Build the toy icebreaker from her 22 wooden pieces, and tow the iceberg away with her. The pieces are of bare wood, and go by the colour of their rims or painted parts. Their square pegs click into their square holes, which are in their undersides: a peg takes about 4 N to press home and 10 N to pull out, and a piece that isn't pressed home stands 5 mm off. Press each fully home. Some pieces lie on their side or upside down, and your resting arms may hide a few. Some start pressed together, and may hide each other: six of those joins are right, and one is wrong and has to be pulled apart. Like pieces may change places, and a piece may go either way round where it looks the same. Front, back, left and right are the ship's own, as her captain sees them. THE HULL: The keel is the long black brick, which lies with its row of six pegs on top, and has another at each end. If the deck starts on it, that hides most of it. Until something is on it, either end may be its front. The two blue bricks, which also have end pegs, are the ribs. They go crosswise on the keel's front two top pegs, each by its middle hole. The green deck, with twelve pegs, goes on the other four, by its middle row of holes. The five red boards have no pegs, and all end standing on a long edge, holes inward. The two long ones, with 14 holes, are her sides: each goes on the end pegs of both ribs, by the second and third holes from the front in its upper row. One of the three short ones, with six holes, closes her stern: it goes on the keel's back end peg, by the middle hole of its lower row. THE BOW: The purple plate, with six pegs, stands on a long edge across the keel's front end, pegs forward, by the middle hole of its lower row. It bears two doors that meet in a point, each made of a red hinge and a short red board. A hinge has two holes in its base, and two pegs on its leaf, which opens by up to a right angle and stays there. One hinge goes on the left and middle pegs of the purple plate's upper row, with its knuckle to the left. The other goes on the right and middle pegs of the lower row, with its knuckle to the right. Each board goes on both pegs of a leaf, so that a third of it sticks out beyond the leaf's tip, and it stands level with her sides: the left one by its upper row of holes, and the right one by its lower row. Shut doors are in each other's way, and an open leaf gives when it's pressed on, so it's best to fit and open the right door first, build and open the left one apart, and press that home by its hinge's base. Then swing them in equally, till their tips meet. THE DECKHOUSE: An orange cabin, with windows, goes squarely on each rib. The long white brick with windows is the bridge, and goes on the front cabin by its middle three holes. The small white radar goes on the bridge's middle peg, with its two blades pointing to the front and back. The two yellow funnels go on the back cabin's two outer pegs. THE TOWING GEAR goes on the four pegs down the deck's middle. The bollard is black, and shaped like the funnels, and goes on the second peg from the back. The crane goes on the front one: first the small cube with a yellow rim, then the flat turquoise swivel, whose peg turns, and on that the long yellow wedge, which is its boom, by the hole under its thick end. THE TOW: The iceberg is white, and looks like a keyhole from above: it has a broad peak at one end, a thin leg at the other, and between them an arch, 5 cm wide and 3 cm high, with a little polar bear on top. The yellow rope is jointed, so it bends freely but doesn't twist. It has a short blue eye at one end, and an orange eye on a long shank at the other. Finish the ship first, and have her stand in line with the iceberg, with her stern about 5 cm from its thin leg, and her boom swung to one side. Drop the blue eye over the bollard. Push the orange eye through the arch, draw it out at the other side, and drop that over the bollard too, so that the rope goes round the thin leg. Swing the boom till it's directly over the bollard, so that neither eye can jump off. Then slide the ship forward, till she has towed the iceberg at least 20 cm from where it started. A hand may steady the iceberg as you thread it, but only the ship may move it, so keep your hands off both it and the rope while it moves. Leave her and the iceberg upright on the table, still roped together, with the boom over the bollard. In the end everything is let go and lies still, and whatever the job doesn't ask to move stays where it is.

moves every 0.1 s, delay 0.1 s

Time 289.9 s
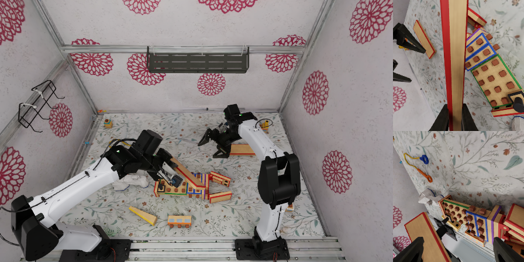C551 R510682372436577500573561468086 L480668346554579529450558436015

R534517527486522490500 L514518540485479506490
R535518525486522490500 L510526537483477508490
R537518524486522490500 L506528536483475508490
R538519521486522490500 L504530536484474508490
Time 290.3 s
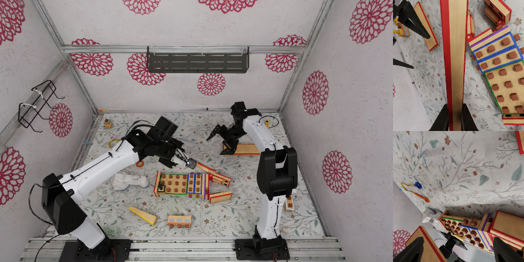C551 R520688382443582504568550446086 L488672359544585528460547421015

R539519520486523490500 L502534536485474508490
R540520517486523490500 L500539534485474509490
R541520516486523490500 L499542532486474510490
R530514509489516493500 L495534520489480508490
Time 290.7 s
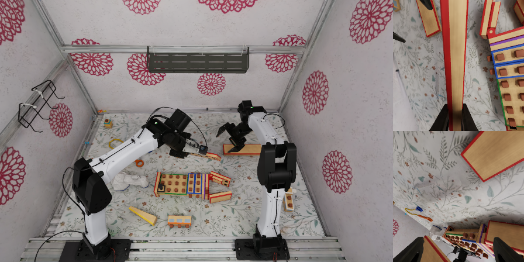C551 R532694389450587506557537427086 L493680371533590527477535409015

R530514508489517493500 L487536510487482511490
R533515508488518493500 L481539503485483513490
R527512506490514494500 L484532502488487511490
R532516506489516493500 L480539498486487514490
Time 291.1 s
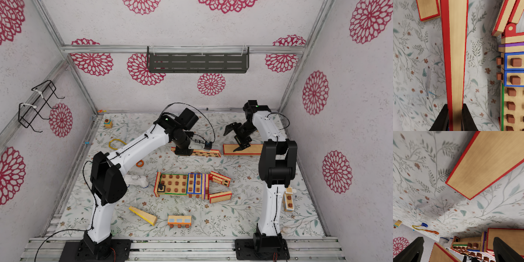C551 R539697393455589506547530417086 L492686374525594523487527405015

R536518504488518492500 L476542493484487516490
R528513503490514494500 L479534495487489513490
R531515502489515493500 L474536483485492515490
R533515501489516493500 L469535473483495516490
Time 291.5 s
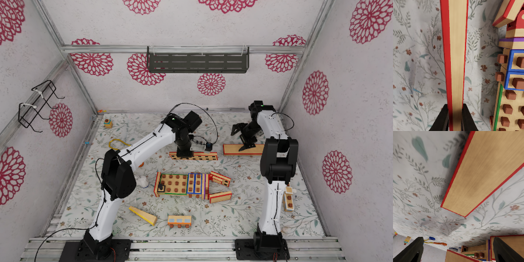C551 R548702396460592506533520408086 L489695373513598514494515401015

R529513500490514494500 L472530474484497515490
R532515498489516494500 L476537475486497513490
R532515497489516494500 L480541477489498511490
R530515498489515494500 L483541478491498509490
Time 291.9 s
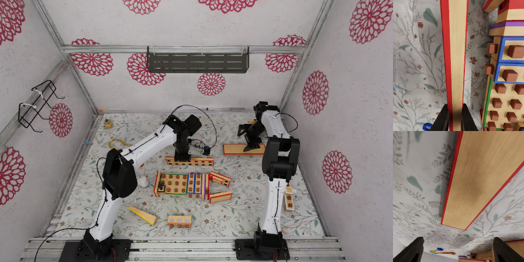C551 R556706398464593505522514403086 L485699369506600506494507400015

R522511496491511495500 L489528485494498507490
R519510494491509495500 L493514493498498504490
R517508493492508495500 L496507496499499503490
R517508494492508496500 L494507495498499503490
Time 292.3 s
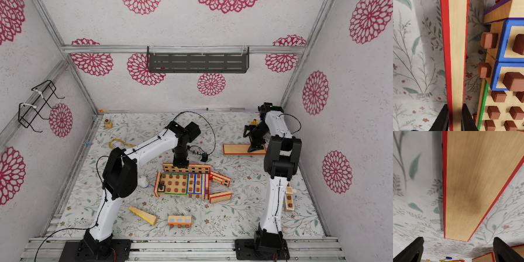C551 R562709399468595504511508401086 L483706367502600503496503400015

R517508493493507496500 L493507493497499504490
R516508493493507496500 L493507492497499504490
R515507493493506496500 L493507492497499504490
R513508493493506497500 L493506493497500503490
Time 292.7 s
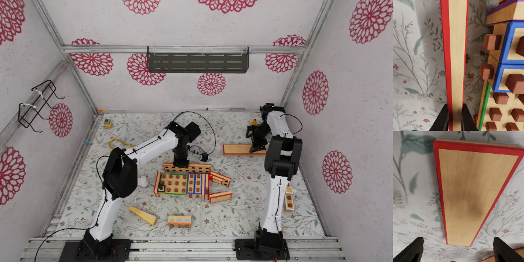C551 R565711399470595504505505400086 L483706366502600502496502400015

R513508494493505497500 L495503495498500502490
R512506493493505497500 L497501497
R510504493494503497500 L498500499
R507503492495502498500
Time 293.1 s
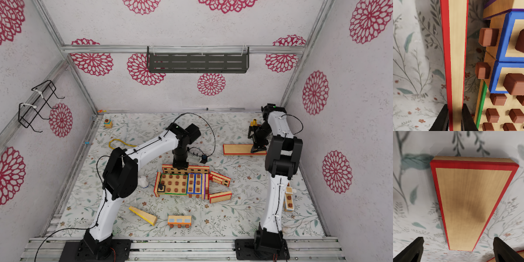C551 R568712400471596503501503400086 L482708365499600500496500400015

R505502491495501498500
R505502492495501498500
R505502492495501498500
R505502493496501498500
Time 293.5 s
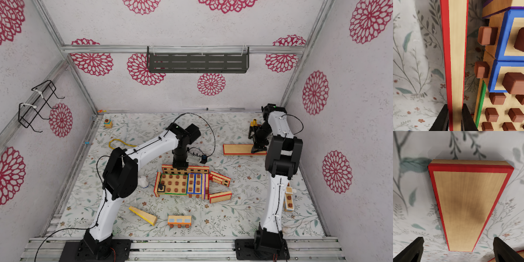C551 R568712399472596501501501400086 L481708365499600500496500400015

R503502495497501499500
R502502497
R500501498
hold
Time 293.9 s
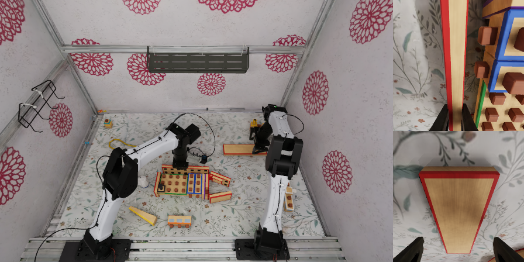C551 R569713397473596499500498400086 L481708365499600500496500400015

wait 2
L500500497
L500501494500500501490
L500501492
L500500493
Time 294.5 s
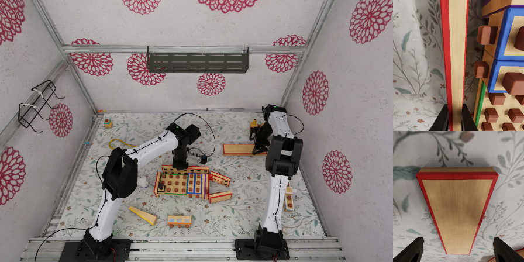C551 R569713397473596499500498400086 L481708364499600500497500400016

L501500494
L501500496
L500500496
L500500496
L501500496
L500500496
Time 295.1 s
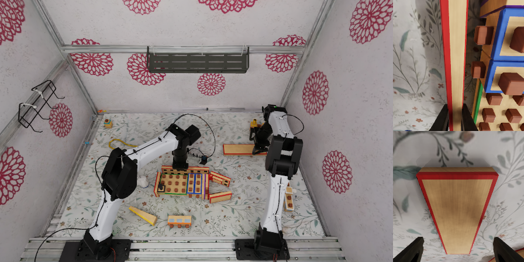C551 R569713397473596499500498400086 L481708364499600500497500400015

L500501497
L500501498
hold
hold
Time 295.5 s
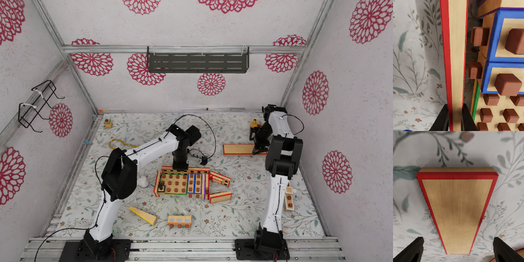C551 R569713397473596499500499400086 L481708363498600501497501400015

hold
L500501498499501501490
L500501498
L500501497
L500501496
L500501495
L499501492
L498501489497501501490
L498502489497501501490
L498502489497501501490
L498502489497501501490
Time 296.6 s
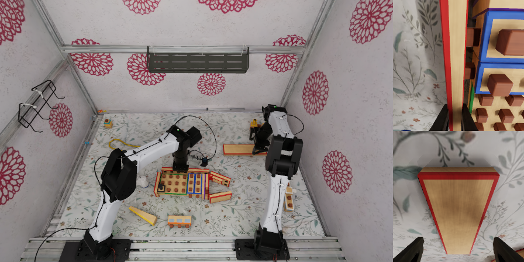C551 R569713397473596499500499400086 L481708361498600500497500400015

L498501490496501501490
L498501492497501501490
L498501493497501501490
L498501493497501501490
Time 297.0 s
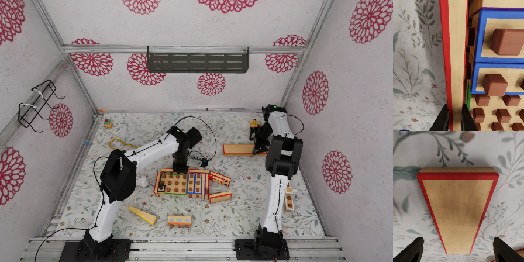C551 R569713397473596499500499400086 L481708360498600500496500400015

L498501493497501501490
L498501493497501501490
L498501494497501501490
L498501494497501501490
L499501495
L499501495
L499501495
L499501495
L499501495
L499501495
L499501496
L499501498
hold
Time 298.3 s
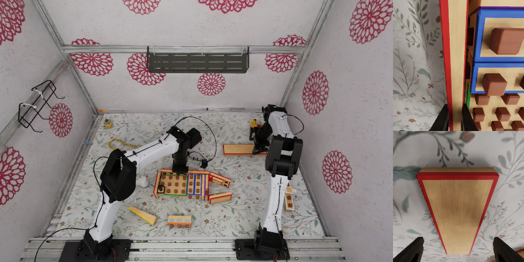C551 R569713397473596499500499400086 L481708359497600498496498400015

hold
hold
L500501502
L500501502
L500501502
L500501502
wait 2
L500501502500500500521
L500501502500500500521
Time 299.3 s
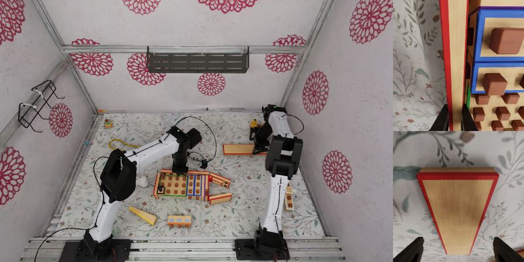C551 R569713397473596499500499400086 L481708358497600497495497400016

L501501502501499500518
L503501509504498498500
L504501512504497498500
L504501512504497498500
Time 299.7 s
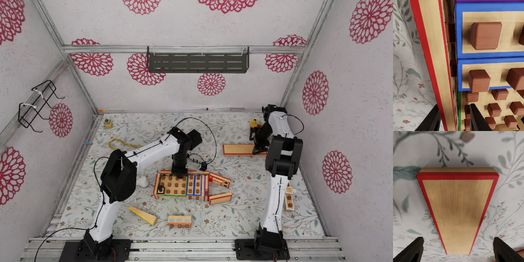C551 R569713397473596499500499400086 L480708356495600494494493400035

L504501511504498498500
L505501509504498498500
L504500508504498498500
L503499507503499498500
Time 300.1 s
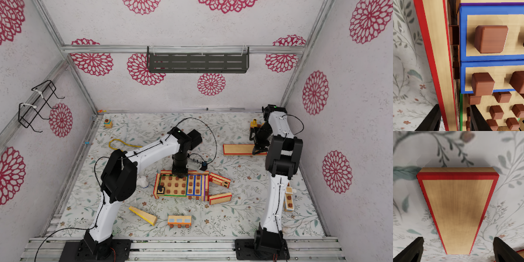C551 R569713397473596499500499400086 L481708356495600494494494400035

L502499506
L502499505
L502499504
L502499504
L502499503
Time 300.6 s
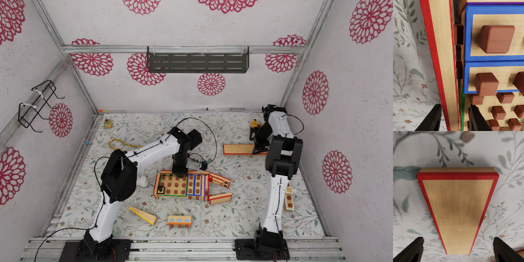C551 R569713397473596499500499400086 L481708357495600496495495400036

L502499502
L502499501
L502499500
L502499500
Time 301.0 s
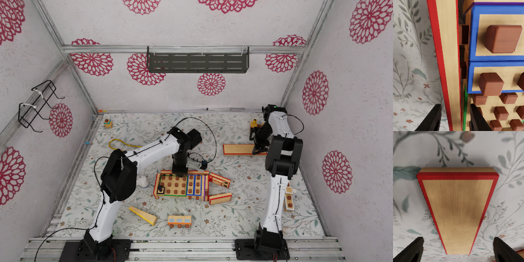C551 R569713397473596499500499400086 L481708358496600496495496400036

L502499500
L502499500
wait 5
L501492500
L500485501500500500500
L501478501
L500473500
L495484490498500503500
L491496481495499505500
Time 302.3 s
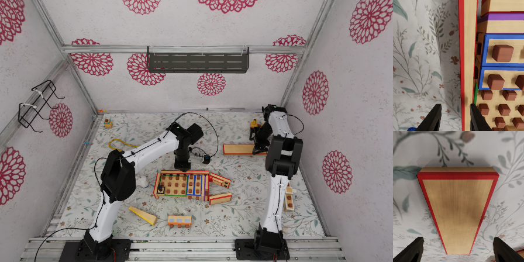C551 R569713397473596499500499400086 L485702362503600503495503400036

L490503477495499506500
L491503478496499505500
L494499480497499504500
L496496482499499502500
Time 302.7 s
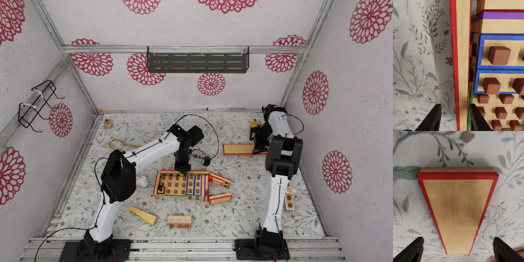C551 R569713397473596499500499400086 L485705359501600500496500400036

L496494483
L494493485
L493493487498500503500
L491493488498500503500
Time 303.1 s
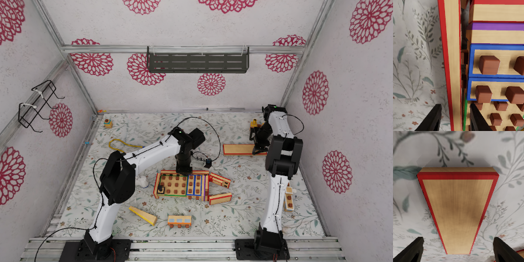C551 R569713397473596499500499400086 L487705358503600502496502400036

L489493488498500504524
L489493488497500504524
L489493488497500504512
L489493488497500504500
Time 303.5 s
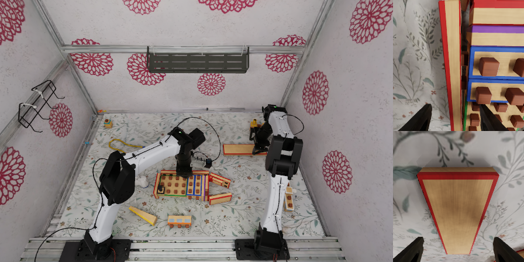C551 R569713397473596499500499400086 L487705358503600502496502400059

L490496490497500504500
L493499493498500504500
L495502496499500503500
L497502499
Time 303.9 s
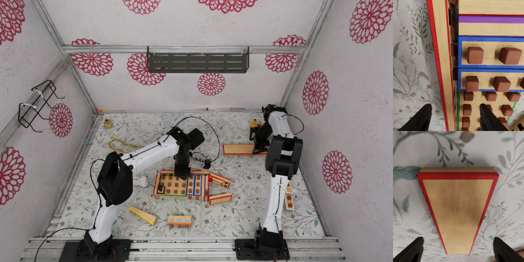C551 R569713397473596499500499400086 L485703355501600500496500400059

L498502501
L499501502
L500501502
L500501502
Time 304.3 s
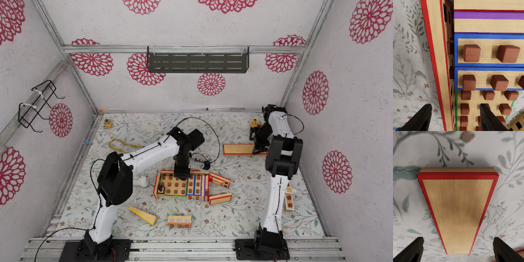C551 R569713397473596499500499400086 L484703355500600499496499400059

hold
hold
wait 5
L501505501
L501508502
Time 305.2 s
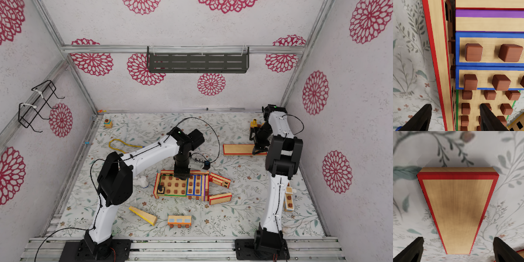C551 R569713397473596499500499400086 L484703355500600500496500400059

L500510502
L501510503
L501511503
L501512503500499499500
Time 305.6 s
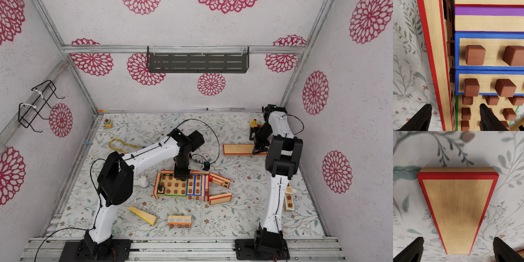C551 R569713397473596499500499400086 L484706355500600500496500400059

L501512503
L501509503
L502506502
L501505502
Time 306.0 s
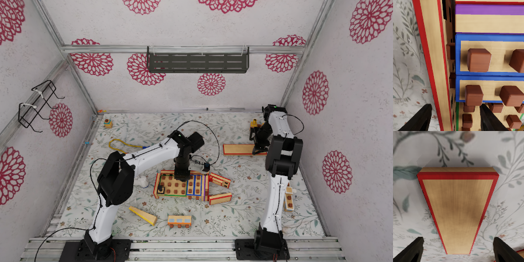C551 R569713397473596499500499400086 L484708355500600501496501400059

L500505501
L500504500
L500504500
L500504500
L500504500
L500504500
L500504500
L500503500
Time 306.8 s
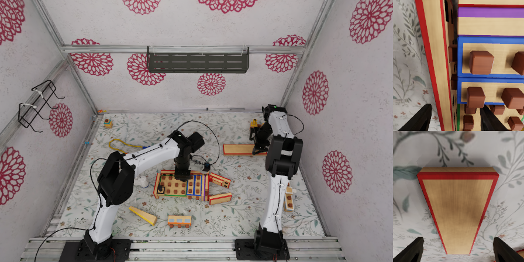C551 R569713397473596499500499400086 L485708355500600501496501400059

hold
hold
L500500500499500500493
L500500500499500500493
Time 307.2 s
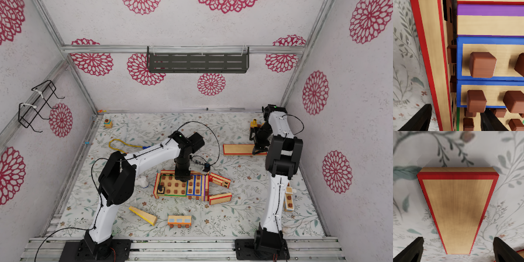C551 R569713397473596499500499400086 L485709355500600500496500400056

L500499500499500500486
L500498501500500500486
L500498501500500500486
L500498502501500500486
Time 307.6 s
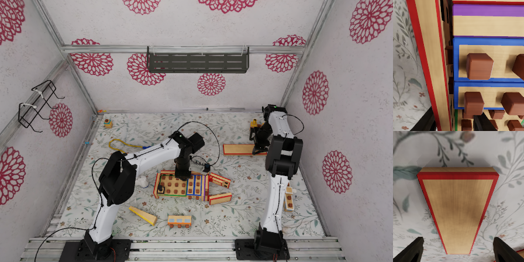C551 R569713397473596499500499400086 L485709355500600499496499400041

L500498503501500500486
L500498503501500500486
L500498503501500500493
L500498503501500500493
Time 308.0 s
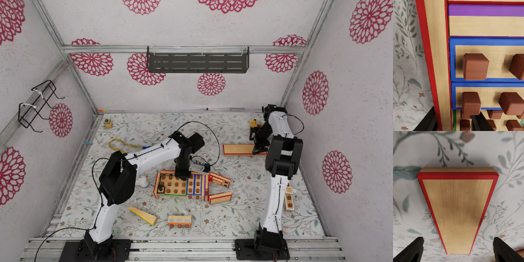C551 R569713397473596499500499400086 L485709355500600498496498400038

L500498502501500500493
L500498502
L500498502
L500498502
L500498502
L500498502
L500498502
L500498501
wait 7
R498506500 L501499500501500499514
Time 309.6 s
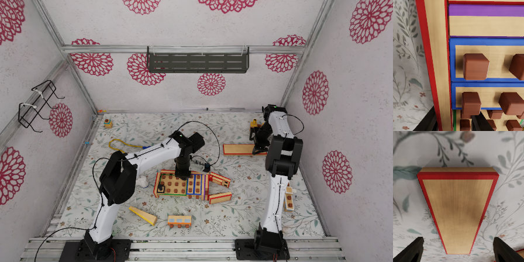C551 R569713397473596499500499400086 L485709355500600499496499400038

R496511500 L500499500501500499511
R495514501 L500499500501500499507
R496512503 L501499498
R496509505 L500499496
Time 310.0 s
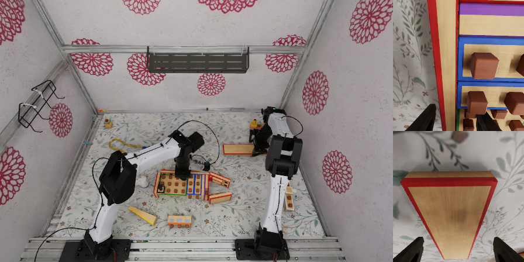C551 R569716396473596497500497400086 L485709356500600500497500400049

R495509505 L500500496
R494509505 L500501496
R494510505 L499503496
R494509504 L500503496
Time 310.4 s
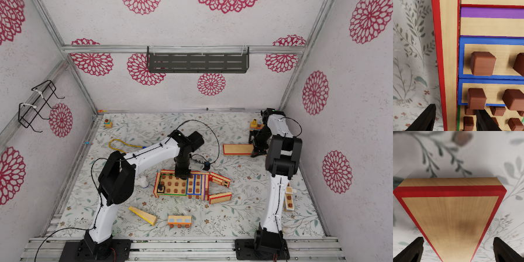C551 R569719397473596498499498400086 L485708356501600501497501400049

R494507504 L500502497
R495504503 L501501498
R495503503
R495503502
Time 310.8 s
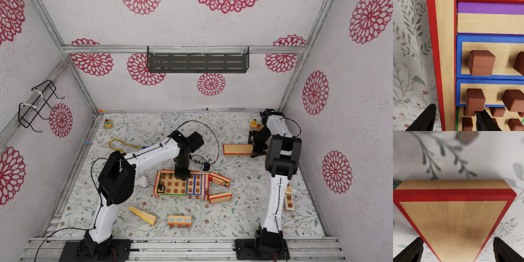C551 R569720397473596499499499400086 L484709356500600500497500400049

R495503502
R496503501
R497503500
R499503500
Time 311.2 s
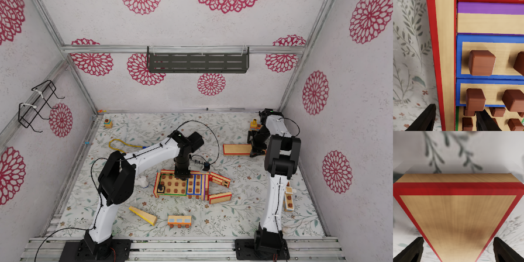C551 R567720397473596499499499400086 L484709356500600500497500400049

hold
hold
hold
R500502500499499500460 L500491500
R500502500499499500460 L499481500
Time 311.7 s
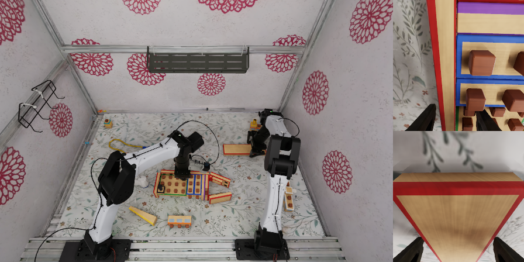C551 R567720397473596499499499400069 L484709356500600500497500400049

R500501500500499500460 L499472500
R500501500500499500460 L500466500499500501500
R500501500500499500460 L505464501500495495500
R500501500500500500460 L508465502500490490500
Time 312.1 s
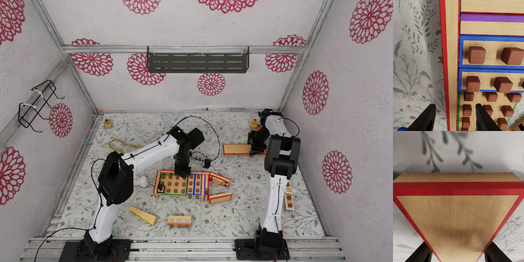C551 R567720397473596499499499400063 L485702357501600501497501400049

R500487500 L510466502500486486500
R500473500 L513461506501483482500
R491461504506496499490 L514456510501482479507
R482456505512492498490 L517453513502481477507
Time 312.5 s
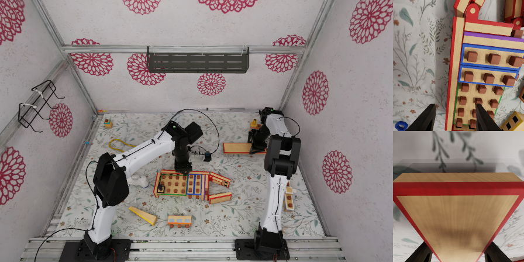C551 R568716399474596501499501400063 L487691356513599502510500400051

R474459503516488498490 L518451514502481476500
R470457506521485497490 L519450513501482475500
R472458511525485497490 L518447512501483474500
R474462513527485497490 L517445512501483474500
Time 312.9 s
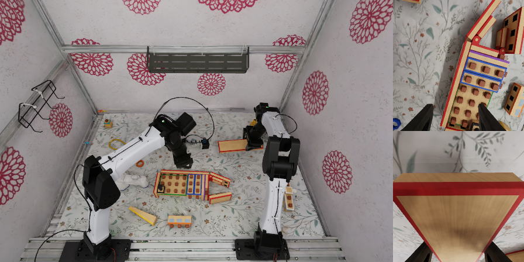C551 R558707398475596510512513402063 L491679358532595506526497404055

R474465512527485498490 L516442511501484473500
R474464512528485498490 L516442510500485473500
R473462511529485498490 L523461511500489477500
R472460510531484498490 L531482512500492481500
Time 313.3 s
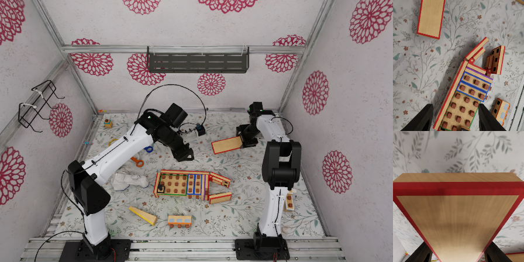C551 R549701397474594523527530408063 L493665359550586512539490408055

R472458508531484498490 L527494511500495487500
R471457508532484498490 L520499509500497491500
R471457506532485499490 L514498507501499494500
R471457504532485499490 L511499506501500495500
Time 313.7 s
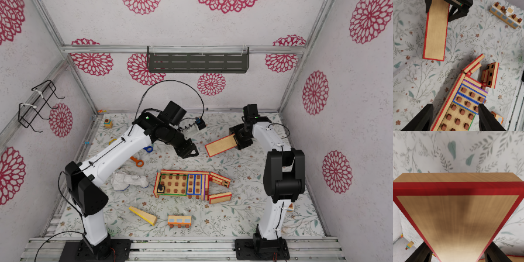C551 R540695394471588539541548422063 L497663362556581515542487410055

R472457501532485500490 L510500505501500497500
R472455500533485500490 L509500504500500497500
R473455496534486500490 L508500504
R473454494534486500490 L506501503
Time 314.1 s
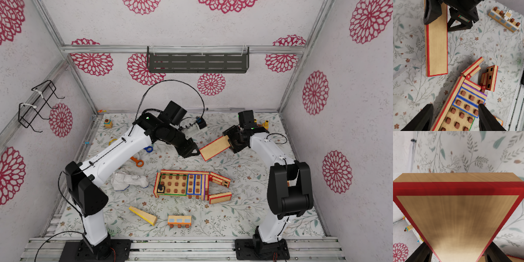C551 R532689389466579551552561441063 L499663362558580515542486410055

R473453492535486501490 L504502503
R474452492535486501490 L502501502
R476453489536487502490
R476452486536487502490
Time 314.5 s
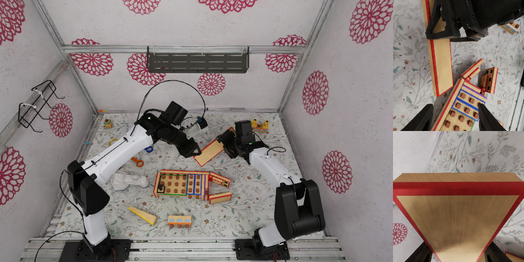C551 R524683382458566562559572463063 L500664363559580515542485411055

R479454485535488503490 L500498501
R482454487533489503490 L500498500
R485457491530491504490
R490462498524494503490
